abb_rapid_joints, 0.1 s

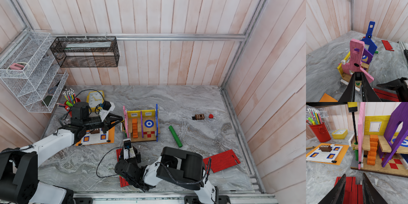R joints 75 116 46 41 54 28, 247 63 68, 92 26 -28, 26 -96 -7, 35. L joints -12 85 45 9 49 18, 340 97 186, 38 -86 -33, -90 -43 9, 15. Camera -124 -62 877, 64 -1 -77, -1 -100 0
T_ROB_R: MoveAbsJ [74.8,115.7,45.5,41.3,54.0,27.9], vmax, fine, tool0;
T_ROB_R: g_MoveTo 35.3;
T_ROB_L: MoveAbsJ [-11.9,84.7,45.0,8.9,49.5,18.3], vmax, fine, tool0;
T_ROB_L: g_MoveTo 15.4;

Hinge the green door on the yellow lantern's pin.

T_ROB_R: g_MoveTo 35.0;
T_ROB_L: MoveAbsJ [-12.0,84.4,44.5,9.7,49.3,18.6], vmax, fine, tool0;
T_ROB_L: g_MoveTo 0.0;
